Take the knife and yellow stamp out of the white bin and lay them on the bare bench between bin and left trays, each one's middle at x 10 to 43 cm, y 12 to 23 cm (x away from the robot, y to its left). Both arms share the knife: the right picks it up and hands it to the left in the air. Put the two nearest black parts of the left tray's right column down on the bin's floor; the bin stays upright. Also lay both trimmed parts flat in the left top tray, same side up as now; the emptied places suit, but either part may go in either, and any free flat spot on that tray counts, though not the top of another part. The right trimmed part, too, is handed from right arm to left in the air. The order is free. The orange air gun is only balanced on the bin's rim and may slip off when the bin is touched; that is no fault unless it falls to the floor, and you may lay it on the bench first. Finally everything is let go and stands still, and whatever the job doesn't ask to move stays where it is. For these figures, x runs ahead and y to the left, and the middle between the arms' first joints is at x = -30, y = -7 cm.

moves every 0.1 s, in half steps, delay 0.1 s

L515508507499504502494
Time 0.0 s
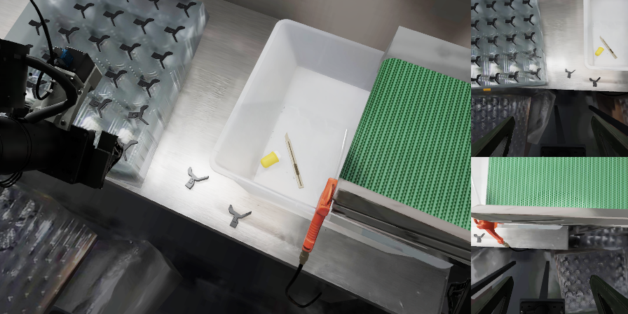C567 R574621252516589543593501462092 L448621306517588544593501462092

L528518512500508504494
L550532522497512508488
L561544526495516511488
L566550530493516515488
L541536521495510511488
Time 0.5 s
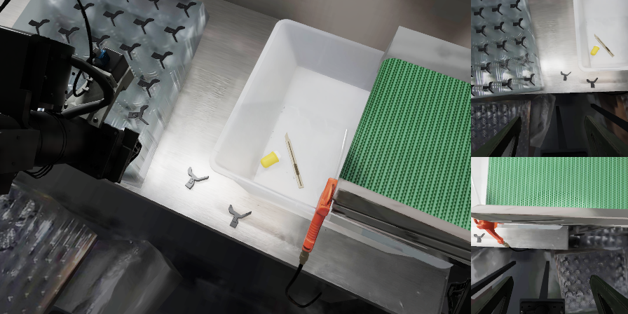C567 R574621252516589543593501462092 L459626310519589541588503452072

L541536521497508512488
L548536525499510513488
L565546528496516514488
L548538525497512512488
L550532526500512512488
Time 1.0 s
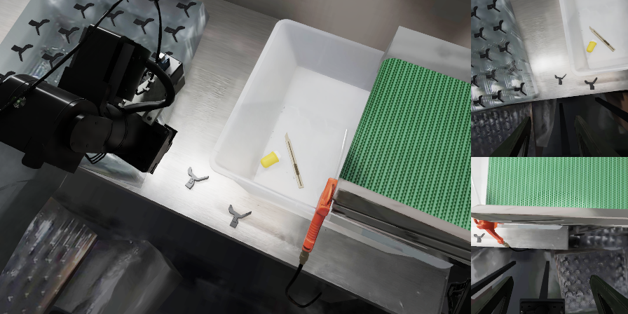C567 R574621252516589543593501462092 L468634314515592536583508445050

L556526530503514511491
L569530536503518511500
L554520531502514508500
L554516531505514508500
L562514536506518509500
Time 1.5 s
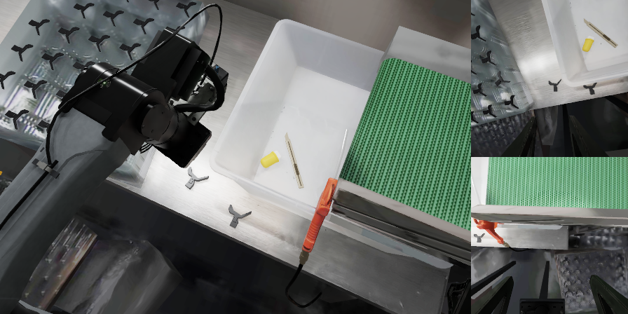C567 R574621252516589543593501462092 L479643318511595530577511438040

L575522539505522510500
L558520531504518509500
L556522530504518509500
L563518535504520509500
L574524536503522511500
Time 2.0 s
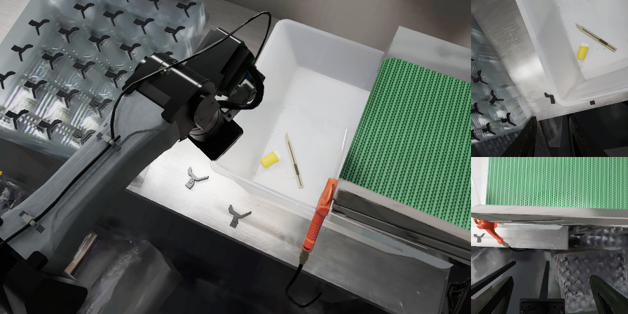C567 R574621252516589543593501462092 L491650324508596528570515430040

L557524526501520510500
L555528525503518511500
L559528527503520511500
L571534530503522511500
L554530519501518510500
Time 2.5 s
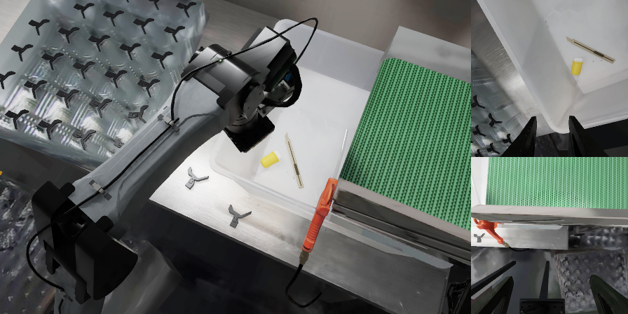C567 R574621252516589543593501462092 L503657330505596526561518422040

L545542511500514507500
L540548508501510506500
L547560508502510504500
L546568502501508506500
L535566496501506506500
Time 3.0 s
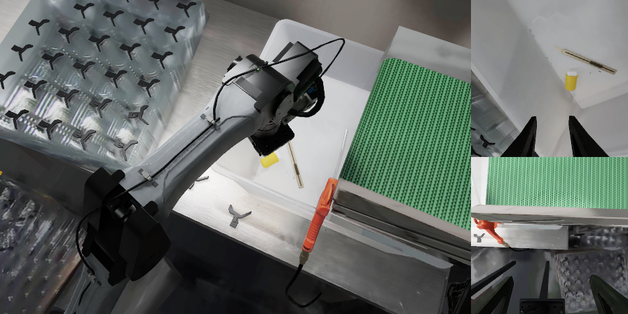C567 R574621252516589543593501462092 L513669332503597524554519418040

L524560491500504504500
L514556490499502506500
L511552490497500505500
L508546491497500505500
L508542491
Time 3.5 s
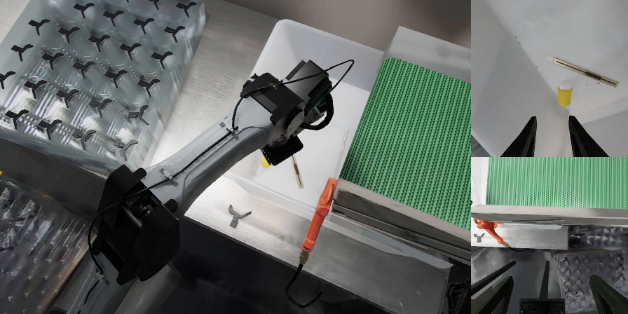C567 R574621252516589543593501462092 L516677331503597524552519417040

L508538491
L508536491
L508536491
L508538491497502505500
L507536493497502505500
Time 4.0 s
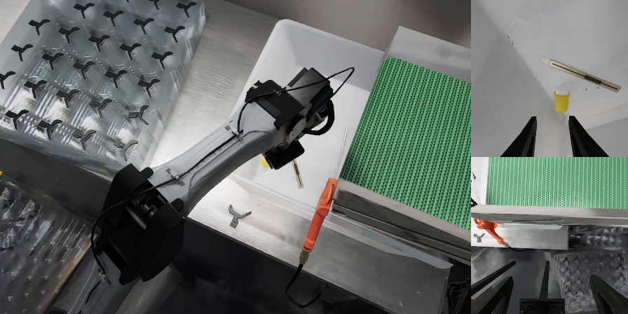C567 R574621252516589543593501462092 L518680330503597524552519417040

L504530493
L504524493
L504520493
L504520493
L504520493
L504518493
L503518495
L503518495
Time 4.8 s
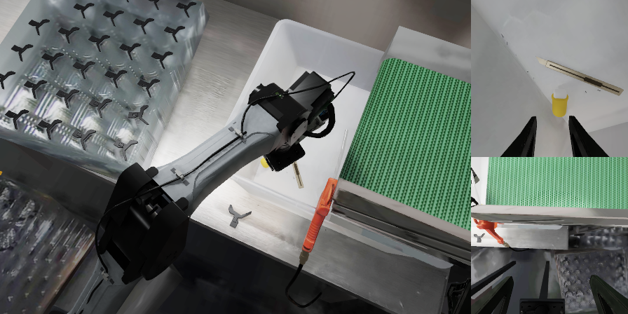C567 R574621252516589543593501462092 L518682330502597523552519417040

L500514496
L500514496
L501512498
L502510497
L502510497
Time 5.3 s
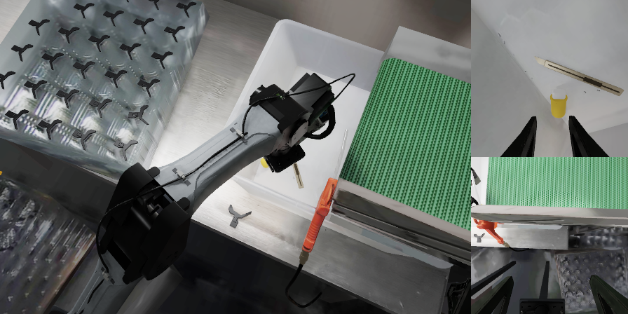C567 R574621252516589543593501462092 L518683330502597523552519416040

L501510498
L501510498
L502510497
L502510497
L501510498
L502510497
L502510497
L502510497
L501510498
L502510497
L501510498
L501510498
L501510498
L502526497
L502538497
L498544492
L497540493
L499530494
L499524494
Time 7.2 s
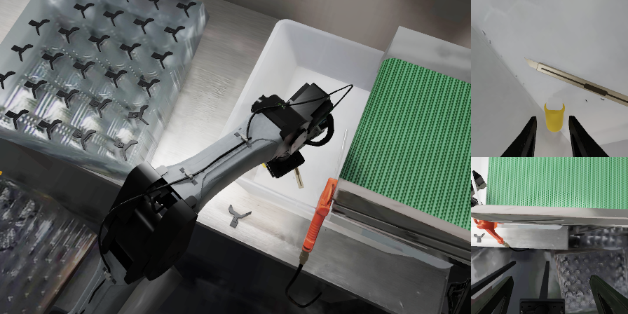C567 R574621252516589543593501462092 L519689329502597523551519416040

L499522494
L499522494
L499522497
L499520497
L499516497
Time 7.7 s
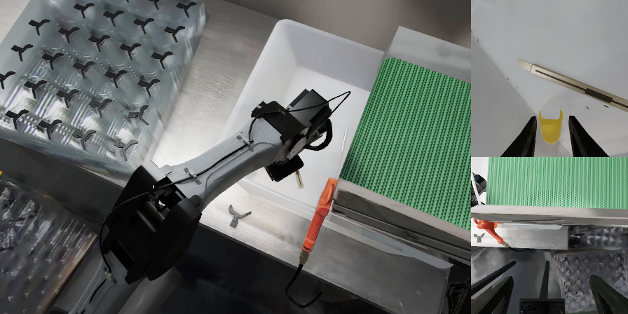C567 R574621252516589543593501462092 L519693329502597523551519416040

L498510496
L499506497
L499506497
L499506497
L499506497
L499506497
L499506497
L499506497
L499506497
L499506497
L499506497
L499506497
L499504497
L499506497
L499504497
L499504497
L499506497499500502494
L499504497499500502494
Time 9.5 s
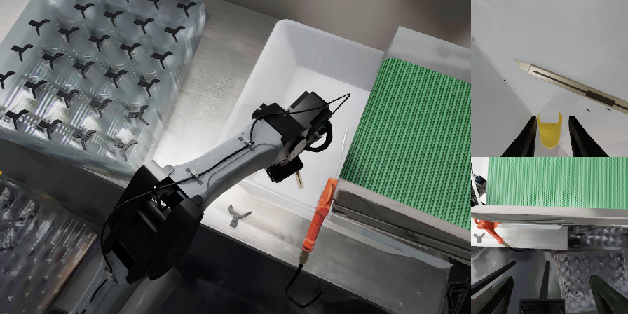C567 R574621252516589543593501462092 L519694329501597523551520416036

L498504499499500502488
L497504501499498502488
L496502502500498500488
L496502502500500500488
L497502501499500502494
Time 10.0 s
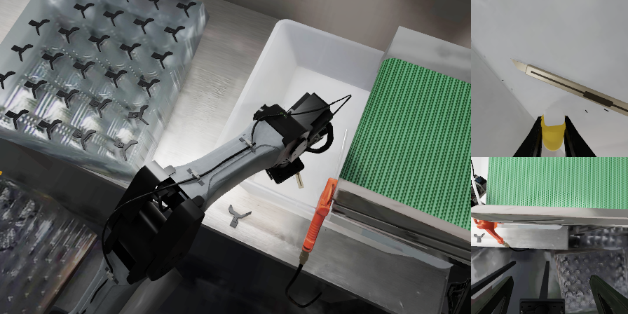C567 R574621252516589543593501462092 L519694328501597523552520417025

L497502501499500502494
R485502509500498500494 L498488503500500500494
R470506519500496500494 L497476505500500500504
R448510531498496499488 L496452510500498500500
R436510538498496499488 L498428515501496498500
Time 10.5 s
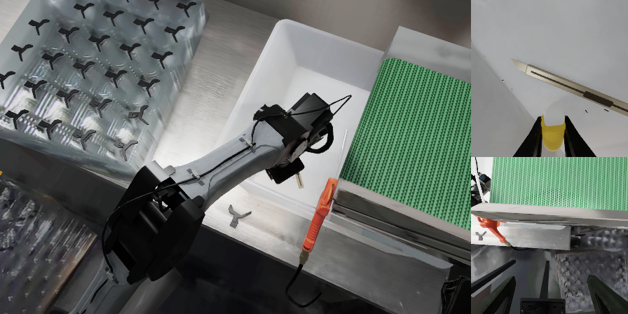C567 R571622254515589543594501466085 L518694328499597522551519416025

R432510540501498498488 L504410528507494493500
R461506525501504498488 L509422531509496489500
R461510525500506500488 L495420530510492487500
R452510531498504499488 L482410529510486487500
R436514543498500499488 L473388535512482484500
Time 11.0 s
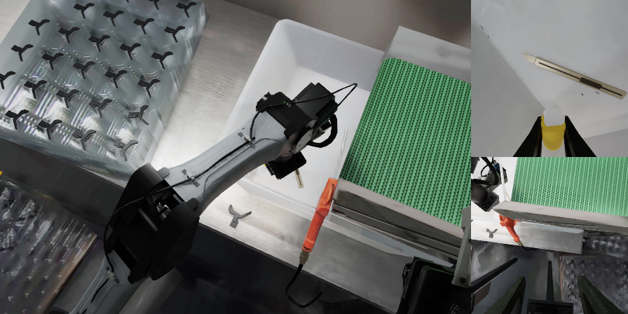C567 R558623261513589543596500472061 L517687328497598520552519417025

R455514535498504499488 L481384538514482481500
R456512536501506498488 L476370539518482478500
R450510539501504498488 L471360536518480478500
R435512547501500498488 L461354537516478477500
R452506539501504498493 L469370535518480478500
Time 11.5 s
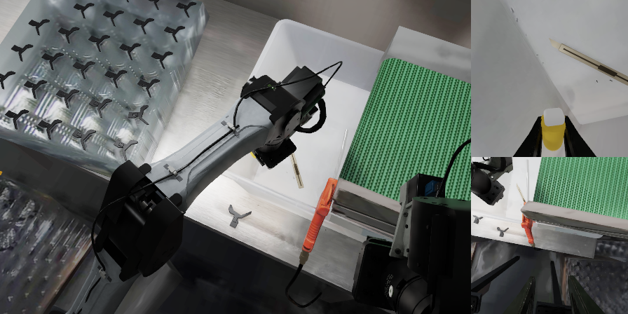C567 R543628269511591541598498478036 L510678331496598521562518424025

R454498540504504498500 L457388532514480481500
R448490545507502497500 L442404525510480485500
R435492551507500497500 L427412523507478485500
R450494542506502499500 L439420519506482487500
R449496544507502500500 L433430513504482490500
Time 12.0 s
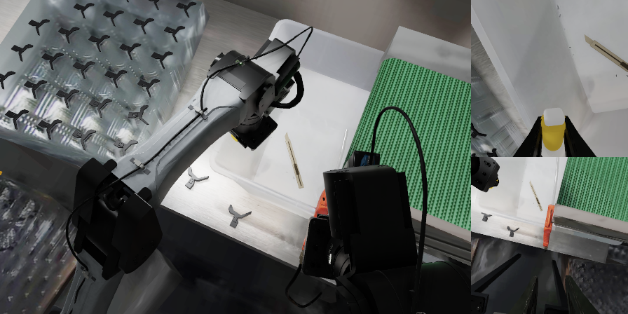C567 R532630276510592539598496482034 L501670336497597522572518432025

R444492548507500500500 L425442510501482491500
R430494556507498500500 L413448512500478493500
R446496544 L423450511500482493500
R454502547506500499500 L433464510501480494500
R455502557508498498500 L439478507501480491500
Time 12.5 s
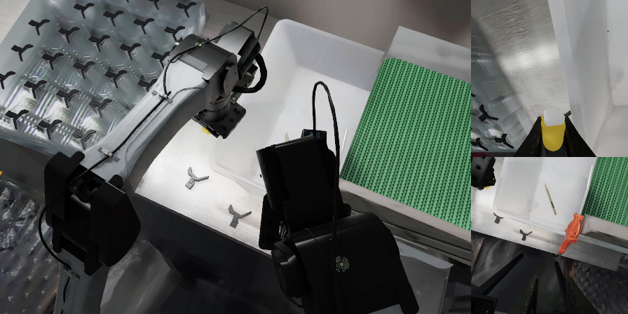C567 R520633284509592539599496486034 L485670339493598517580515442025

R451506564508496498500 L444486507502478489500
R469518568506494499500 L453500511505478489500
R490522574507494500500 L464512513507476488500
R504524578508494498500 L472522511507476488500
R508516559506494499500 L481502507507482488500
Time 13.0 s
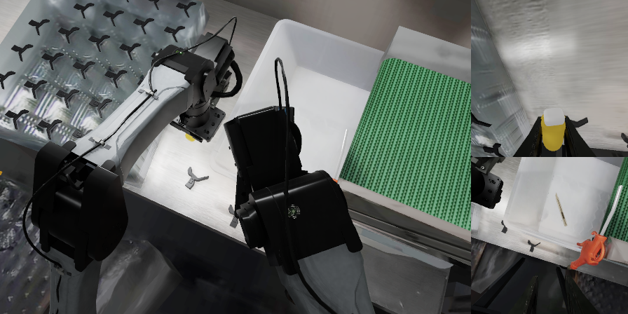C567 R514638296508591541599495490034 L477681340492599513587514452025

R514520561506492499500 L483504508506484490500
R516522569507490500500 L488512511509486489500
R520528581507488500500 L486528510506486490500
R516526562503488499500 L487518506504488493500
R513526562503488499500 L490506508504492493500
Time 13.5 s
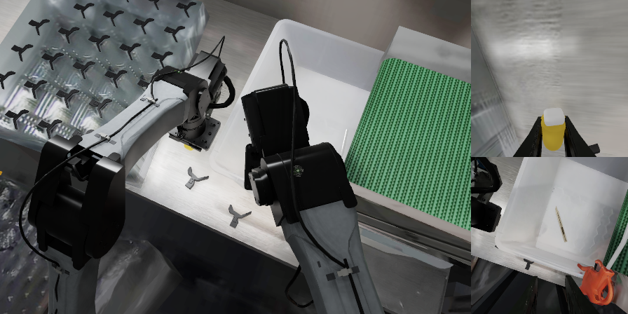C567 R517645308508590543600495493034 L474692340493599514591512460025

R512522571507486500500 L495506508503494495500
R517526583509486501500 L493510507501496494500
R518526563504490500500 L493508507
R516530562503488499500 L492504505
R515528571507488500500 L492502505
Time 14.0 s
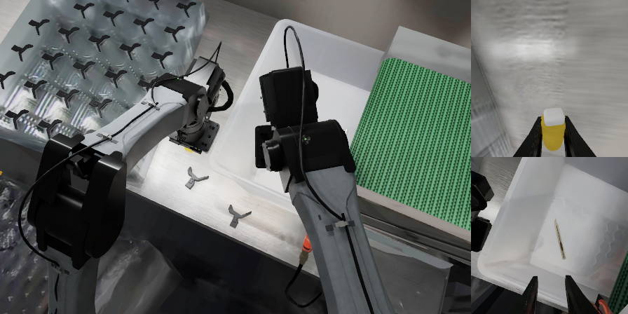C567 R521654321506590544600494499034 L474694341494599516592512462025

R517532583507488500500 L492502505
R516528562504490500500 L492502502
R516542550500490500500 L492502502
R514548546500490500500 L492502502
R517558553500492500500 L492502502
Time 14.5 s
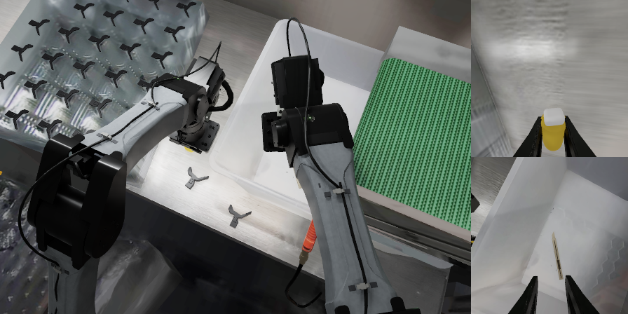C567 R524662332505589545600493504034 L474695341494599516592512462025

R519574542497494501500 L492502502
R518582532494496501500 L492502502
R517584522493496500500 L492502502
R512568515493496500500 L492502502
R509572508493496500500 L492500502
